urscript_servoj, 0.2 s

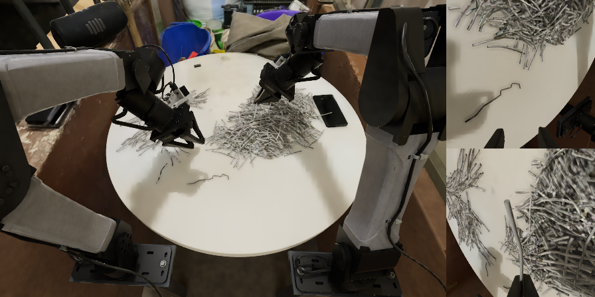R joints 9 115 93 -52 -32 23, 416 -65 117, 12 57 -81, -13 -80 -58, 3. L joints -9 84 58 -54 36 -9, 254 94 124, 3 -59 -81, -6 -81 58, 32. Camera -84 -2 549, 60 5 -80, 5 -100 -3
servoj([0.1644, 2.0108, 1.6168, -0.9115, -0.5599, 0.4064]) # right
rq_move(246) # right
servoj([-0.1618, 1.4703, 1.0047, -0.9421, 0.6223, -0.1503]) # left
rq_move(166) # left

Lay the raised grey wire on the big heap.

servoj([0.1067, 2.1779, 1.8361, -1.1004, -0.3265, 0.3815]) # right
rq_move(255) # right
servoj([-0.1537, 1.4845, 0.9259, -0.9887, 0.1451, -0.0417]) # left
rq_move(164) # left
